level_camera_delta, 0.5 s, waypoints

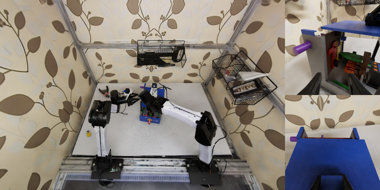R 77 668 533, 16 50 85, 98 -1 -18, 26. L -48 745 583, 95 4 30, 30 1 -96, 45. Camera 889, -1 78 63, 100 1 0

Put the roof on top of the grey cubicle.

R494512509498498501474 L500500500500500500499
